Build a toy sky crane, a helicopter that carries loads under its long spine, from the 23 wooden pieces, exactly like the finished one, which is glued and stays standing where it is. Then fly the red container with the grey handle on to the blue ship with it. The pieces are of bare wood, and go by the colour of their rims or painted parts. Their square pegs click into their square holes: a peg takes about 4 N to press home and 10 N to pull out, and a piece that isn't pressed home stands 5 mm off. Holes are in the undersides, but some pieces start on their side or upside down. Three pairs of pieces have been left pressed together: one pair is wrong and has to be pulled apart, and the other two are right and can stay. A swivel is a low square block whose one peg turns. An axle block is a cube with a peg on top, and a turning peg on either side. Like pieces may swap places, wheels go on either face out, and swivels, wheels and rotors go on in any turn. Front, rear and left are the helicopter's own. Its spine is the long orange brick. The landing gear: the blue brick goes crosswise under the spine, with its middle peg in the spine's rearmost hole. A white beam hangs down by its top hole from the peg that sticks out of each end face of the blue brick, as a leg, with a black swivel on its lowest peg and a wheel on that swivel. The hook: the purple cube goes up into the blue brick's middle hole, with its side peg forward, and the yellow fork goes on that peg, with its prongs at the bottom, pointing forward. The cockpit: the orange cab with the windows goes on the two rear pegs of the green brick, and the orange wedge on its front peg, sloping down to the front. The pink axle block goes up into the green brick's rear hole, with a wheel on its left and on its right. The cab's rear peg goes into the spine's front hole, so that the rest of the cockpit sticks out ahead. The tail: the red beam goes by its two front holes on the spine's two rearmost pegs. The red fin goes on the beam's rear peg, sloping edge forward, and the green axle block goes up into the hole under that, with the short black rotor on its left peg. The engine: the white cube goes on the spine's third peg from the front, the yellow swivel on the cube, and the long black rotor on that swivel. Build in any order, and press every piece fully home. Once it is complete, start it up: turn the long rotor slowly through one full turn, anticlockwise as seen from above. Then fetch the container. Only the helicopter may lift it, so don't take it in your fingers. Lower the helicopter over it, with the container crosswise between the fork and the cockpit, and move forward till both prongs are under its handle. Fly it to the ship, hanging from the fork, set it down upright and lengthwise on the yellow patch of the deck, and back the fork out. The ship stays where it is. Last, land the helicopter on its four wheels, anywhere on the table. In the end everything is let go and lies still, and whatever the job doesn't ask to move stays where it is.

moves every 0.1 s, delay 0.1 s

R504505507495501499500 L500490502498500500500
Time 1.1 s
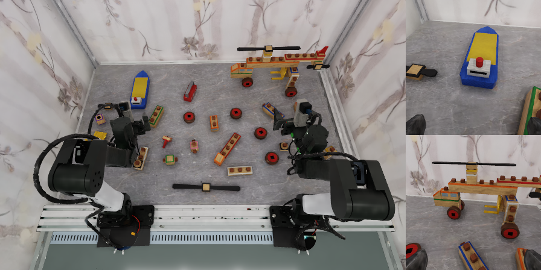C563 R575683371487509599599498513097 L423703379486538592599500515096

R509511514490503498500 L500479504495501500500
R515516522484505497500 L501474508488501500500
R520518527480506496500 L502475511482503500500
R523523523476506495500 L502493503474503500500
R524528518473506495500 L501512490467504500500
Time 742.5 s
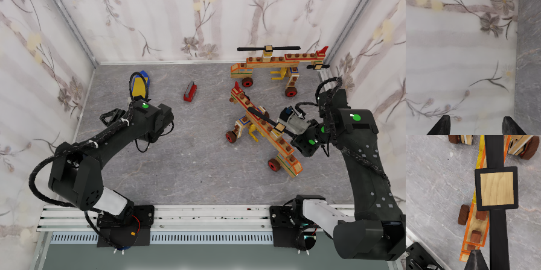C563 R569676330477594525568497573000 L415666349412526539528596500050

R505500504
R509500508
R512500512
R511501514
R510501515
R509501516
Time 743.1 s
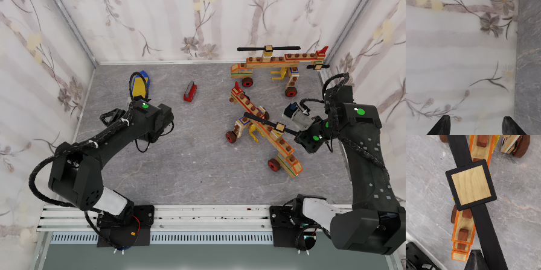C563 R573676334477594525569498572000 L415666349412526539528596500050

R508500518
R507500520
R505500521
R504500522
R502500522
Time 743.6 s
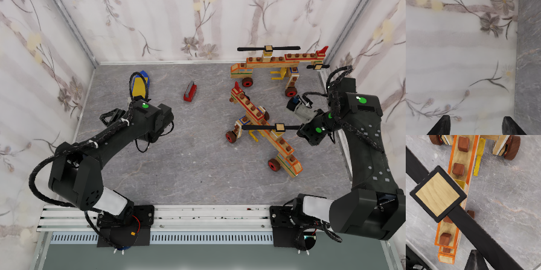C563 R576676340476594524569499573000 L415666349412526539528596500050

R502500523
R500500523
R498500523
R496500522
R494501521
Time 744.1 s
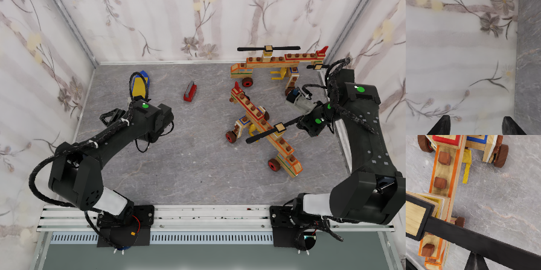C563 R577675347476594524568498573000 L415666349412526539528596500050

R492501521
R491501521
R490501520
R489501519
R488501518
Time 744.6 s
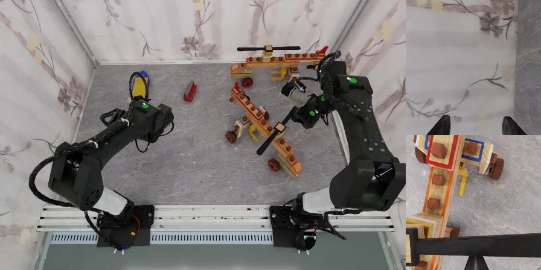C563 R573675354475594524567499574000 L415666349412526539528596500050

R488501518
R487502517501503499500
R487502515501503498500
R486502514501503498500
R485502513501503498500
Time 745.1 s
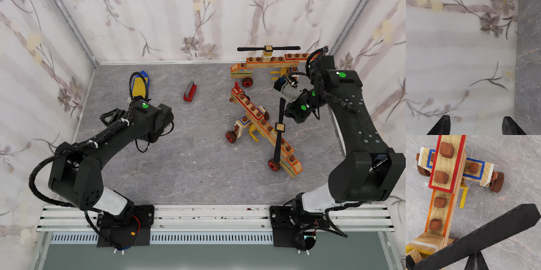C563 R567675359474594524567499575000 L415666349412526539528596500050

R485502512501503498500
R485502511501503498500
R484502509501503498500
R484502508501503498500
R483502506501503498500
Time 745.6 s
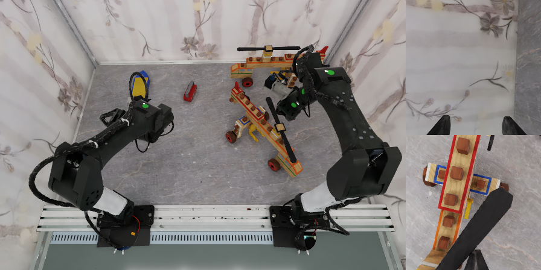C563 R560675360474594524566499575000 L415666349412526539528596500050

R483502505501504498500
R483503503501504498500
R484502502501504498500
R485503500501504498500
R485503498501503498500
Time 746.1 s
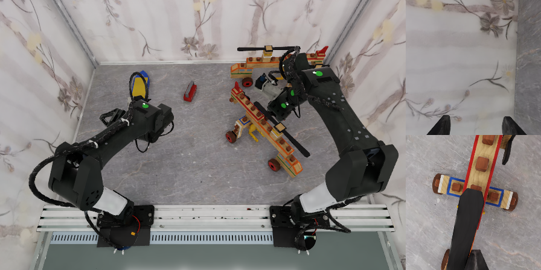C563 R552675360475594523566499575000 L415666349412526539528596500050

R486503496502503498500
R487503493502503498500
R489503490502504499500
R490502488502504499500
R491501486502504499500
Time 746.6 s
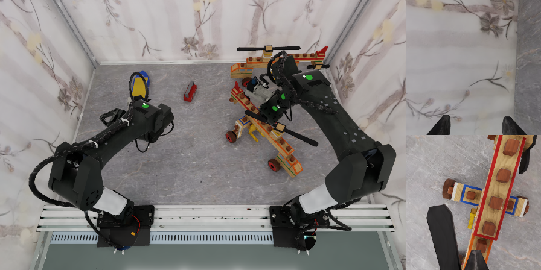C563 R546675357475594523566499575000 L415666349412526539528596500050

R491502486502503498500
R493503484501503498500
R495503484501503498500
R498503489502504499500
R500503489502504499500
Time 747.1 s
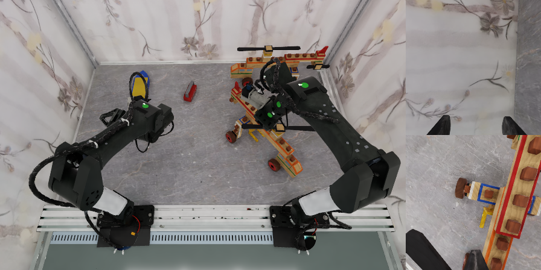C563 R542675351475594523566499575000 L415666349412526539528596500050

R500503490502503498500
R500503490502503498500
R500503493501502498500
R502504492501503498500
R502504492501503498500
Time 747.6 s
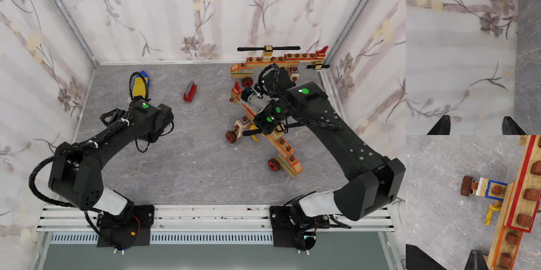C563 R541675348475594524567499574000 L415666349412526539528596500050

R502504489501502498500
R502504489
R503504492
R503505495501502498500
R503505497501502498500
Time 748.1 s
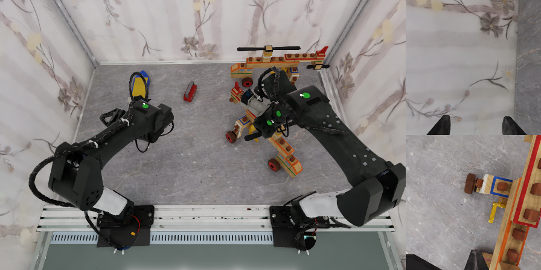C563 R541675345475594524567498574000 L415666349412526539528596500050

R503505497501502498500
R503504497501502498500
R503504498501502498500
R502503499
R501502501
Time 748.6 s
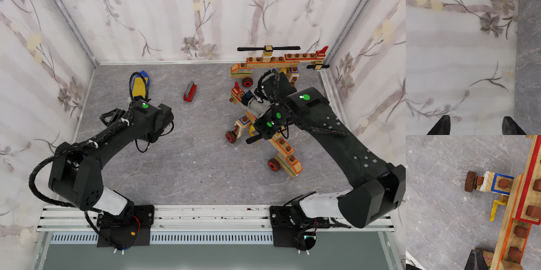C563 R542675344476594525568498574000 L415666349412526539528596500050

hold
hold
hold
hold
hold
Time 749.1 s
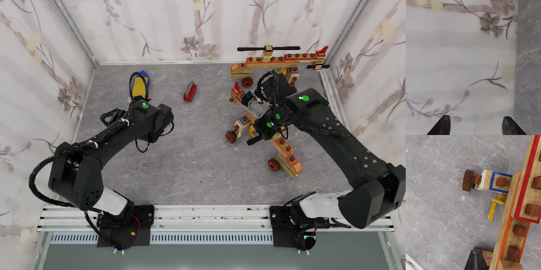C563 R542676344478594526569497573000 L415666349412526539528596500050

R500492503 L507508504500501495493
R500485506 L514516507499501489493
R500475506 L525525512499503483500
R500468505 L532531515498504479500
R501475501 L533528516498504481500
R506477491496500499500 L537529517497505480500
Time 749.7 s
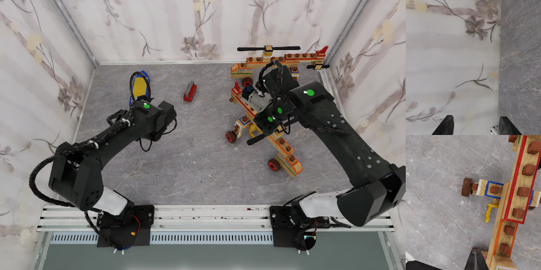C563 R541668346476593529569495573000 L420672351416537540541591500043

R511478484495500498500 L541530518497506479500
R512478482496500499500 L539527516497507481500
R516489475496500499500 L542526517497508480500
R521501467497500500500 L545525517497509480500
R520506466 L544523517497509481500
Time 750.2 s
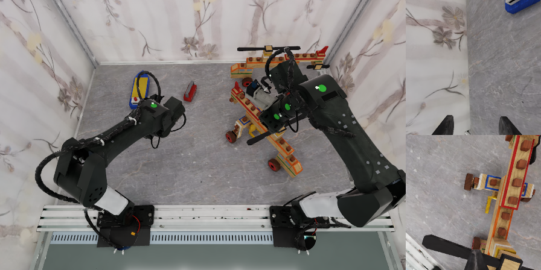C563 R545661340477593528569496572000 L433681356431557544561579493043

R517510470497499500500 L547521517497510481500
R511511479497498500500 L550521517497511480500
R508512484497498500500 L548518516498510481500
R504509490497498500500 L552517516498512481500
R501503495 L554515516498513481500
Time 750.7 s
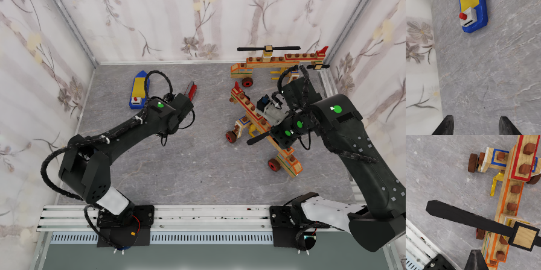C563 R550665331478594527570496572000 L447687360449571548575565484043

L552513515498512482500
L555511515498513481500
L557510514499514481500
L555508513499514482500
L558506512499515482500
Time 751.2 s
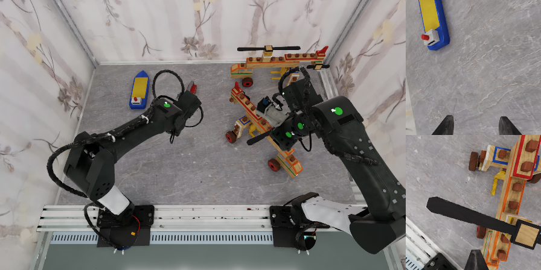C563 R550665331477594527569496572000 L463691363469581550583549472043

L560504512500516481500
L557502511500515482500
L559500510501516482500
L562498509501517481500
L559497509501516483500
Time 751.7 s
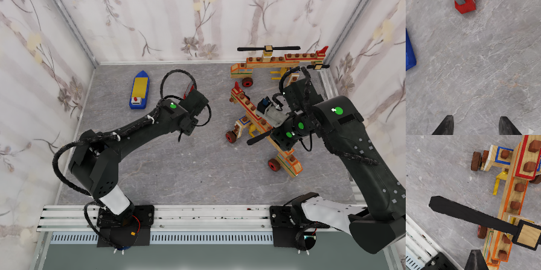C563 R550665330477594525568497573000 L477693364489585551585535460043

L562495507502518482500
L564492506502518481500
L559492505503517482500
L562492504503518482500
L564493503503520481500
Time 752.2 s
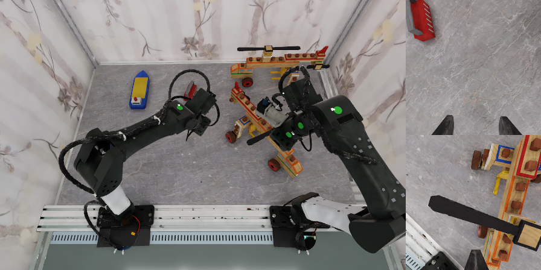C563 R550665330477594525568498573000 L494693364513586550581519445043

L560493503504518483500
L562492501504520482500
L563490499505520481500
L558490499505519482500
L556489498506518482500
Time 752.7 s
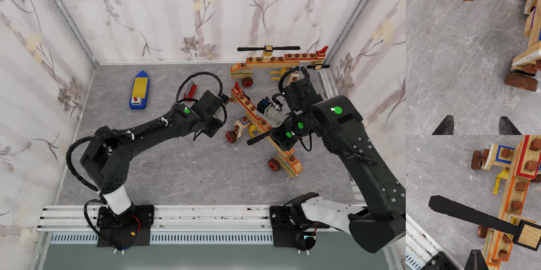C563 R550665330477594525568498573000 L508694362532583546573509433043

L551490497505517484500
L547491496505516485500
L542493495504515487500
L534493497504512489500
L530496499504510491500
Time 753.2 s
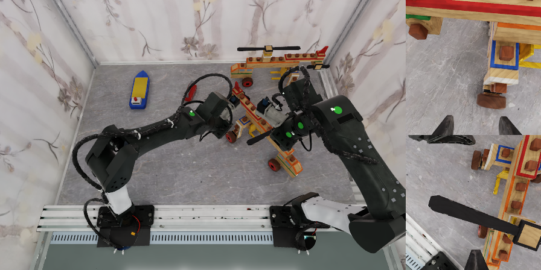C563 R550665330477594525568498573000 L520693360549577541564501423043

L528498501504508492500
L527500501504508493500
L527500502504508493500
L527498502504507493500
L527497503504507492500
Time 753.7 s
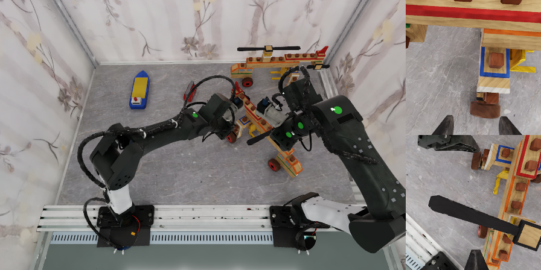C563 R550665330477594525568498573000 L522695360551576540562500421043

L526494502504507492500
L524491502505506492500
L523489502505506493500
L521489502505506493500
L520490502504506494500
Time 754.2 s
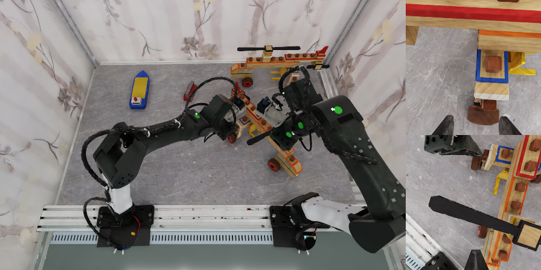C563 R550665330477594525568498573000 L524697360552576539561500421043

L520490502504505494500
L518490502504505494500
L514490502503503495500
L508492502502502496500
L504495503
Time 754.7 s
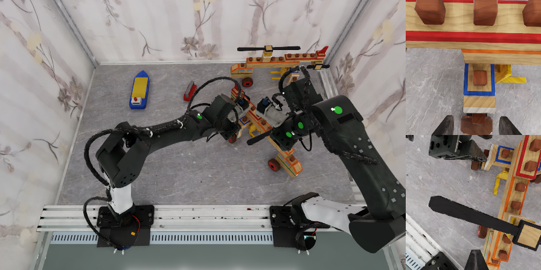C563 R550665330477594525568498573000 L529695360557572539557499418043

hold
hold
L498501501
L498501500
L498501500
hold
L498501500
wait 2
L505507503
L509512506
L509512507
L510511507
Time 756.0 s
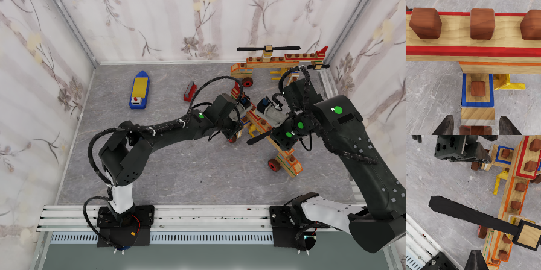C563 R550665330477594525568498573000 L531698362558572538556499417043

L510506507
L512503508502499498500
L510503506
L508504505
L508504504
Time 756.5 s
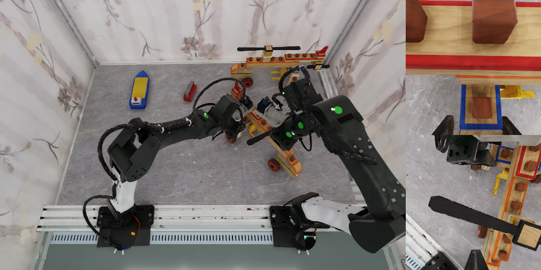C563 R550665330477594525568498573000 L534701364558572538556499417043

L509503505
L509503505
L508503504
L506501502
L505500501
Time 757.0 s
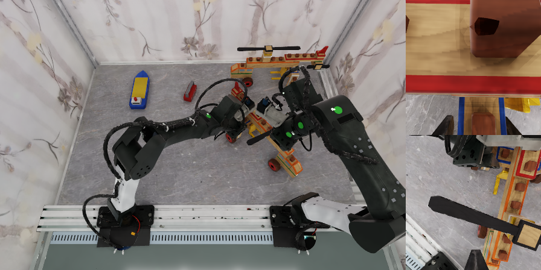C563 R550665330477594525568497573000 L535703365558572538556499417043

L504498501
L504498501
L503499501
L503499501
L503499501
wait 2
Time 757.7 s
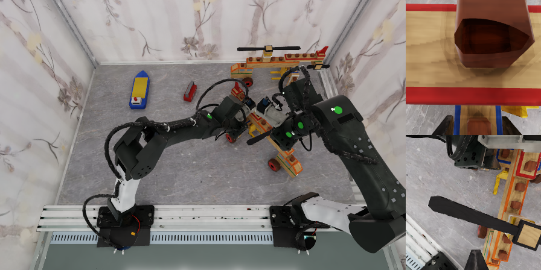C563 R550665330477594525568497573000 L537703365558571539556499417043

hold
hold
hold
hold
L500500500500500500460
L500500499500501500460
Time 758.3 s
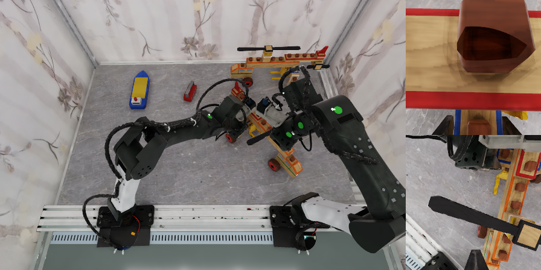C563 R550665330477594525568497573000 L537702365558571539557499418037

L500500499500500500470
L500500499500501500470
L500500499500500500470
hold
L500494499
L500488499
L500482499
L499476499
L499471500
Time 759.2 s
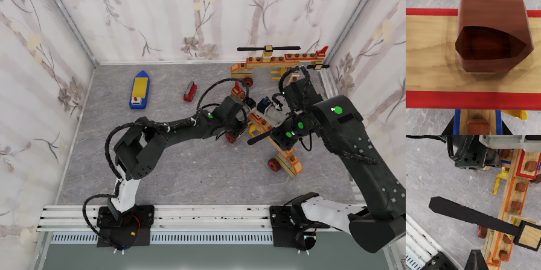C563 R550665330477594525568497573000 L536702365557572539557499418031

L499466500
L500462500
L501457501502501496490
L502459501503501495490
L503460501504501494490
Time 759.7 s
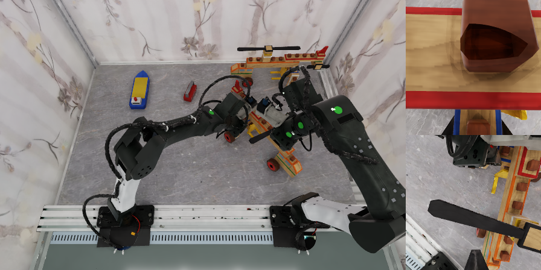C563 R550665330477594525568497573000 L535700365553576537558499418031

L504462502504501493490
L504462502504501493490
L504462502504501493490
L504462502504501493490
L504463502505501493490
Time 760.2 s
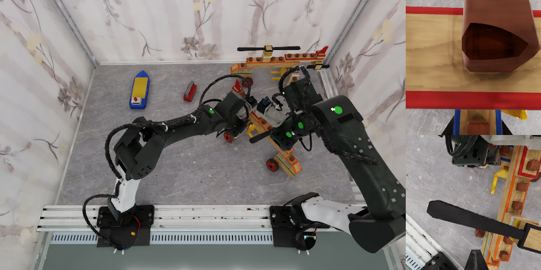C563 R550665330477594525568497573000 L535700364552577536557500418031

L506465502505501492490
L509467505505501491490
L510473506505501491490
L511482505503501493490
L509490503502501495490
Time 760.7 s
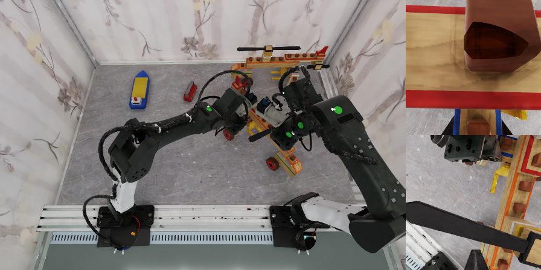C563 R550665330477594525568497573000 L535692364555574538557500418031

L507496502501500496490
L505499502
L503501502
L501502501
L500504500
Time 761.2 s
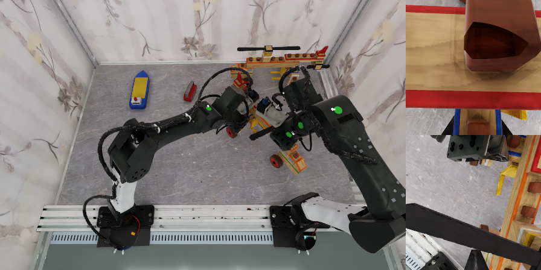C563 R550665330477594525568497573000 L537690365558571539556500417031

L499505500
L499505500
L499505499
L499505499
L499505499
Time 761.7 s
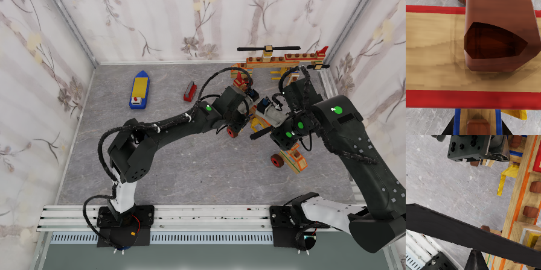C563 R550665330477594525568497573000 L537690365558571539557499418031

L499505500
L492498509498498500490
L485492517497496498490
R505500493 L477488527498494499490
R509499486 L469485535499491500490
R511499481 L470484534499491500490
R515501472 L469487531499492501490
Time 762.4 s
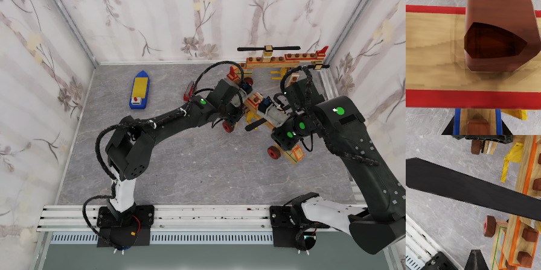C563 R551664330477594527569497572000 L531688373557570542561497421031

R518506465497499499500 L468491528499493502490
R518509465496499499500 L471494523498494502490
R514510468496498499500 L468496524498494502490
R511510472495498499500 L466495526499494502490
R508510476495498499500 L469496524499494502490
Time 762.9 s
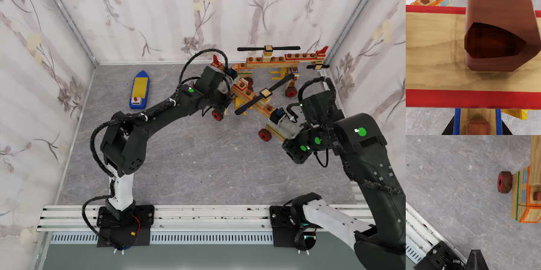C563 R557663320477593529569494572000 L519685386552570549571496430031

R505510483495498500500 L466496525499494502490
R502509487495498500500 L465497525500494503490
R500509491495498500500 L468499522499495503490
R499508492496498500500 L465500522499495503490
R499508493496499500500 L463501522499494503490
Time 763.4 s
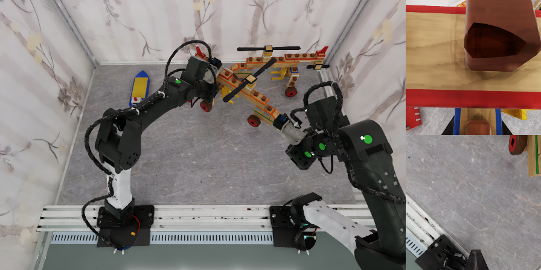C563 R559663317478593528569495572000 L507683395547570554577496437031

R499508493496499501500 L466503520498495503490
R500506494497499501500 L464503520498495503490
R499503496 L462503520498494503490
R499500497 L466505518498495503490
R500500499 L463506517498495503490
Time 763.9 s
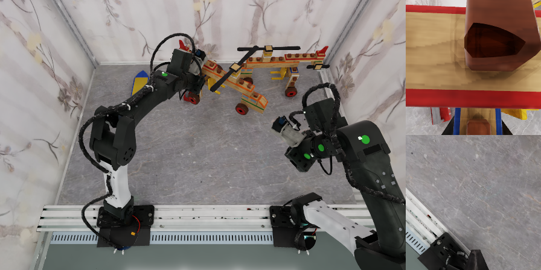C563 R559665315477594525569497573000 L493681404541569559584497445031

L461507517498495503490
L464508516497495503490
L462508516497495502490
L460509516497494502490
L464510513497495502490
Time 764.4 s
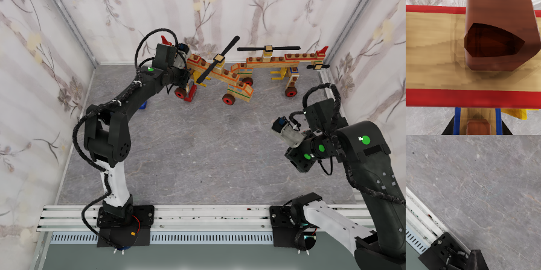C563 R559665315476594525568498573000 L478681411535569564589498454031

L462514513497495502490
L461517513496495502490
L465518512496496502490
L467521510496496502490
L472520509497497502490
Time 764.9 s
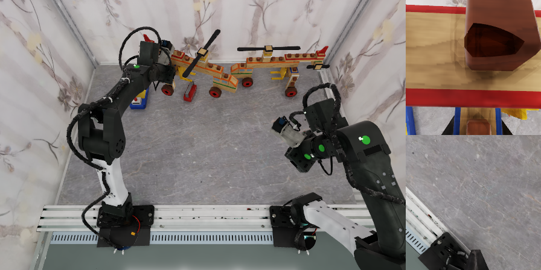C563 R559665315476594525568498573000 L463682417528569566593497463031

L477518507498498501490
L481518506498499501490
L484520505
L490522502497500501490
L493525501496501501490
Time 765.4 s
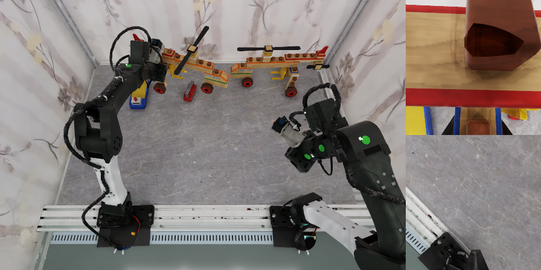C563 R559665315476594525568498573000 L455682420525568569595498468031

L495528500496501501490
L495529500496501501490
L493530500496501502490
L492529500495501502490
L492527500496501501490
